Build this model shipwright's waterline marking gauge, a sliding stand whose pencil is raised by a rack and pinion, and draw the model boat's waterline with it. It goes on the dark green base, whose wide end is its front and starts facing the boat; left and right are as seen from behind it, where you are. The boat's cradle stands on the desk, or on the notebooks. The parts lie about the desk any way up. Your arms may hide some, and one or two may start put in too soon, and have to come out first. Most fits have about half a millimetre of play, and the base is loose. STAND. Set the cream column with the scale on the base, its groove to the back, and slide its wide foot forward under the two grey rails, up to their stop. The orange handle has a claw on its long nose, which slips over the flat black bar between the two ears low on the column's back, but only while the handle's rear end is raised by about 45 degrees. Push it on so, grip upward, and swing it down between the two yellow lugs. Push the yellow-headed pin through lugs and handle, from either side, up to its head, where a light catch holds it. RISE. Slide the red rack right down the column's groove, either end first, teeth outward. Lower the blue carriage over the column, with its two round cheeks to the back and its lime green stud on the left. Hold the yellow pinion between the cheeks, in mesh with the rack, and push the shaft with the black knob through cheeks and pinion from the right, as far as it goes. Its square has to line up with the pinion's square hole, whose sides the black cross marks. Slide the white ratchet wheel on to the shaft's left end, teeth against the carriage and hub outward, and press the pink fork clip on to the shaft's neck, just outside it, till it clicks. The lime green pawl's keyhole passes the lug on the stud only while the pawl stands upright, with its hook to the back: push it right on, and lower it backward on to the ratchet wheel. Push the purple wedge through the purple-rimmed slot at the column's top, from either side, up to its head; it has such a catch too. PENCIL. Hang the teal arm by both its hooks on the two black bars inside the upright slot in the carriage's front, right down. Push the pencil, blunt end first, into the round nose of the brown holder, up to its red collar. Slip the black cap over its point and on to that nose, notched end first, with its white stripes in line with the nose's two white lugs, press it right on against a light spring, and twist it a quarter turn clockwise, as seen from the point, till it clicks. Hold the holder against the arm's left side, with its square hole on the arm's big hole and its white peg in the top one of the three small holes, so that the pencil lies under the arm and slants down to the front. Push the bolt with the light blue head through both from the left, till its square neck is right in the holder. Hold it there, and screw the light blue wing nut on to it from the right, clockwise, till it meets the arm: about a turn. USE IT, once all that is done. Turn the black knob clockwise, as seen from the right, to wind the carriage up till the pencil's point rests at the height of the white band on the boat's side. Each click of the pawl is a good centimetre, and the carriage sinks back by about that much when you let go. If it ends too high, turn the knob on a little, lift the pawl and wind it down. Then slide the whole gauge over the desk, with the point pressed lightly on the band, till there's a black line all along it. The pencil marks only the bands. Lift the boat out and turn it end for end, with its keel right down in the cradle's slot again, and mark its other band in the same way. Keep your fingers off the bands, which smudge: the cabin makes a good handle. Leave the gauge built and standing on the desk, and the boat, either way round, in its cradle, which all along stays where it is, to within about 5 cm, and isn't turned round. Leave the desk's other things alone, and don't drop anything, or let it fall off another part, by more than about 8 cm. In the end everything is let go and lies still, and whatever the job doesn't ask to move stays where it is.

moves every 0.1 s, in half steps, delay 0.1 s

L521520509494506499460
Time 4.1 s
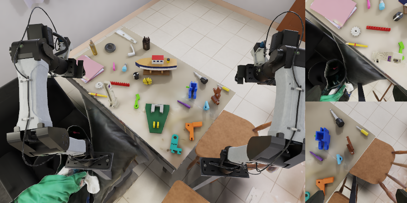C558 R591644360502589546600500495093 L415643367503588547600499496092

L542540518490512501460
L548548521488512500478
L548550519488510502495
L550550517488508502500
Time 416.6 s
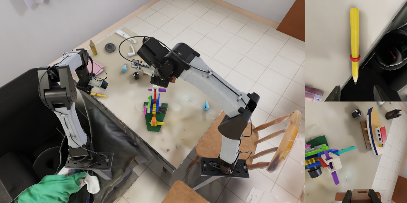C558 R501645365488582555521448583024 L409706390495600500481499402043

R452476425492442503490 L502492500
R454474423491442505490 L502496498
R454474423491442505490
R456472421491440507490
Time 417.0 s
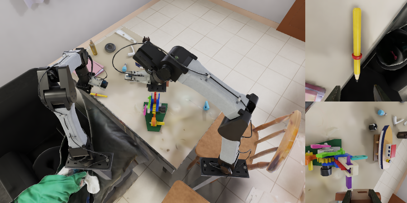C558 R495646357479586546496452588024 L409705391496600501481500402043

R457470419493440507490
R459472418493440509490
R459470414493440509490
R465470416493442509490
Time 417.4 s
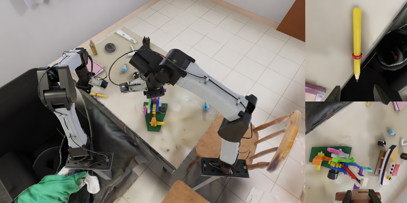C558 R489647349470588536472456585024 L409705391496600501481500402043

R470468423494448511490
R475466432494456511490
R483466445494468511490
R487464450496472512490
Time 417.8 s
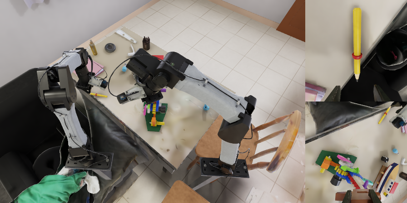C558 R485647342464589527455458579024 L409705391496600501481500402043

R486468452496474512490
R487470450496474512490
R489470450494476511490
R490470452494476511490
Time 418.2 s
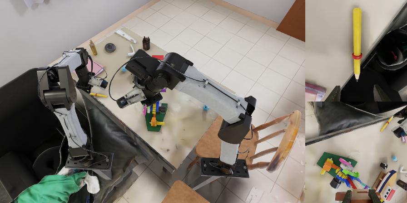C558 R484647339462589524448458575024 L409705391496600501481500402043

R490470452494476511490
R490468454494478511490
R493468461496484512490
R492468467496488514490
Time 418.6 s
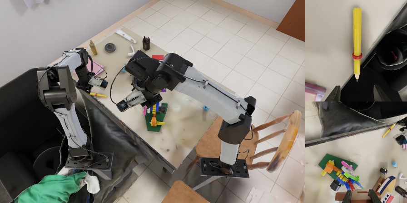C558 R483646337461590520443459572024 L409705391496600501481500402043

R494472469496490512490
R496472469496492512490
R496472471496492512490
R496472471496492512490
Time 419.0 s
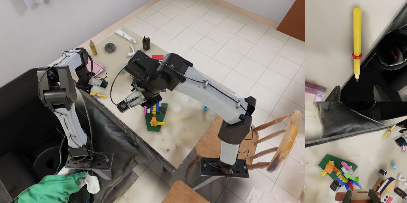C558 R483646336460590519443459571024 L409705391496600501481500402043

R499472476496494512490
R502474482499496510490
R503480490499498506490
R501492496
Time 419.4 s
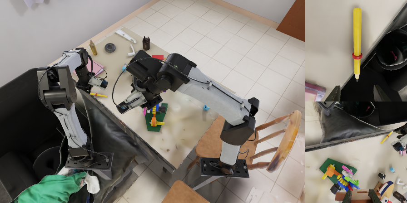C558 R482643333455588517443457570024 L409705391496600501481500402043

R498502500
R500504500
R500504502
R500504502
R500504502
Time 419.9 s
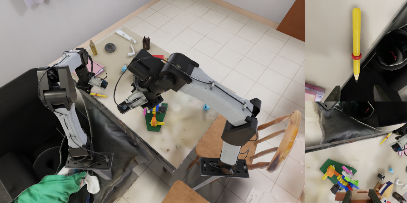C558 R482642332455587517443457570024 L409705390496600501481500402043

R498506502
R498506502
R498506502
R498506502
R498508502
R498506502
R498506502 L500516502
R499506504 L500532502
L500532502
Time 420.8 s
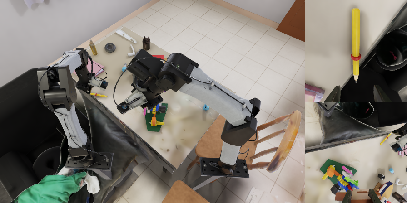C558 R482643332455588517442458570024 L409707390495600502481501402043

L500534500
L500536502
L500538500
L498534498
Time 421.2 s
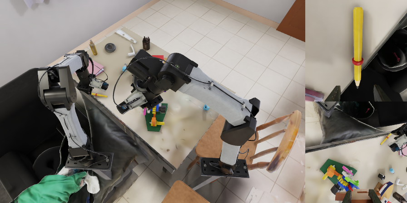C558 R482643332455588517442458570024 L409709391495600503481503402043

L498536498
L500538500
L500542498
L499546496492500499500
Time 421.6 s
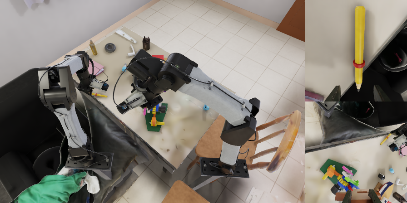C558 R482643332455588517442457570024 L409711391495600504481503402043

L499544494492500499500
L501538496492500499500
L501532496494500499500
L500528498494500499500
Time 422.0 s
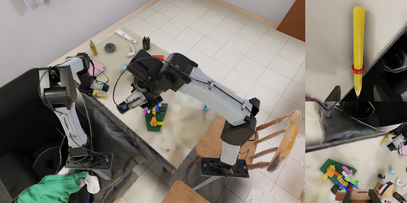C558 R482643332455588517442457570024 L409713391495600504481503402043

L501528496494500499500
L500526498494500499500
L500522498
L500514498
